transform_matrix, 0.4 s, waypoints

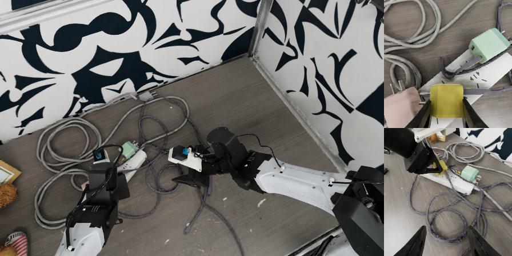R 392 -68 100, 43 73 -52, 86 -52 -2, 60. L 465 122 59, 63 -3 -78, -15 -98 -8, 42. Camera 164 -9 776, 43 -20 -88, -45 -89 -1
right matrix: 0.281 0.856 0.434 0.392 0.438 -0.517 0.735 -0.068 0.854 -0.016 -0.521 0.100; gripper: 0.060
left matrix: 0.765 -0.155 0.625 0.465 -0.174 -0.984 -0.031 0.122 0.620 -0.085 -0.780 0.059; gripper: 0.042

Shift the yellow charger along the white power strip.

right matrix: 0.282 0.856 0.434 0.392 0.440 -0.517 0.734 -0.068 0.853 -0.017 -0.522 0.100
left matrix: 0.783 -0.051 0.620 0.466 -0.080 -0.997 0.020 0.117 0.617 -0.065 -0.785 0.069; gripper: 0.000
